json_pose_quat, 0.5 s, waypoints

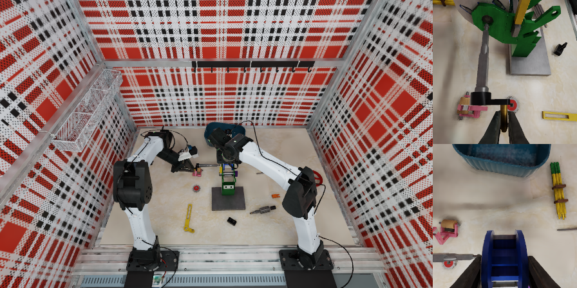R 386 -4 181, 50 0 -86, 2 -100 0, 47. L 354 166 136, -8 -71 -70, -99 -1 13, 8. Camera -125 52 895, 64 0 -77, -1 -100 0
{"right": {"position": [0.386, -0.004, 0.181], "rotation": [0.000, -0.965, -0.008, -0.261], "gripper": 0.047}, "left": {"position": [0.354, 0.166, 0.136], "rotation": [0.312, 0.674, -0.629, 0.230], "gripper": 0.008}}

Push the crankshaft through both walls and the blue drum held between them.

{"right": {"position": [0.382, -0.005, 0.174], "rotation": [0.004, -0.964, -0.011, -0.267], "gripper": 0.034}, "left": {"position": [0.353, 0.165, 0.137], "rotation": [0.314, 0.672, -0.629, 0.232], "gripper": 0.000}}
